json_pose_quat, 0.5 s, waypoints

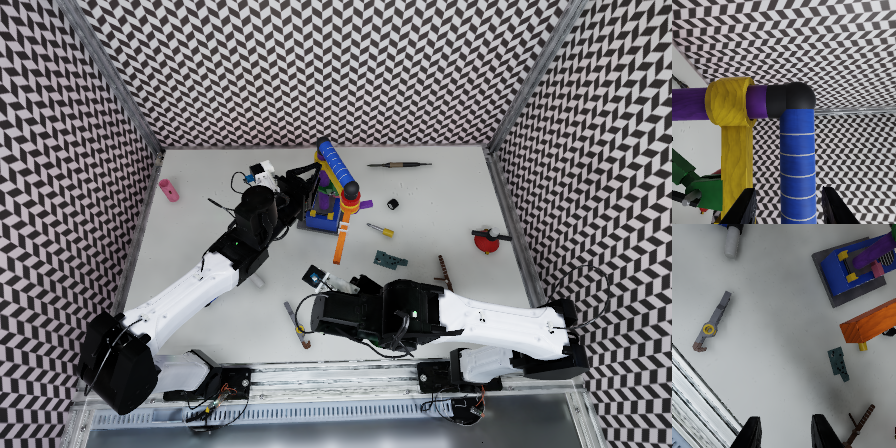R 121 -24 278, 52 21 -83, 75 -57 32, 33. L 377 37 331, 81 -58 -7, 2 -8 100, 42. Camera -92 19 943, 49 -3 -87, -3 -100 2
{"right": {"position": [0.121, -0.024, 0.278], "rotation": [0.033, 0.838, 0.462, 0.289], "gripper": 0.033}, "left": {"position": [0.377, 0.037, 0.331], "rotation": [0.599, 0.659, 0.315, 0.329], "gripper": 0.042}}

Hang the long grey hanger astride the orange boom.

{"right": {"position": [0.072, 0.008, 0.218], "rotation": [0.042, 0.901, 0.383, 0.197], "gripper": 0.032}, "left": {"position": [0.370, 0.049, 0.327], "rotation": [0.583, 0.679, 0.298, 0.332], "gripper": 0.043}}
